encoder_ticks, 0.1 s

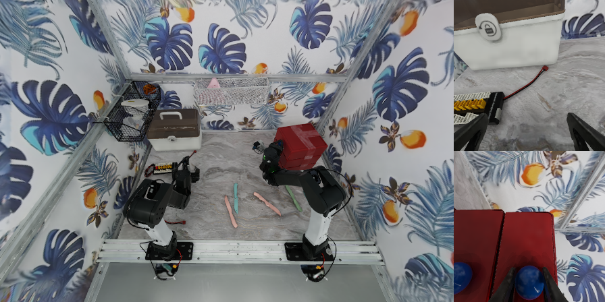R joints 28 109 54 53 60 -91, 472 -226 190, 84 -54 -1, 4 4 100, 28. L joints -12 96 21 56 -20 1, 391 279 78, 94 16 -31, 11 -98 -15, 93. Camera -127 56 862, 63 0 -77, 0 -100 0
2362,3285,2667,2648,2725,1011,28,1908,3142,2286,2680,1815,2062,93

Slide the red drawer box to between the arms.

2350,3239,2595,2687,2662,1022,0,1908,3142,2286,2680,1815,2062,93
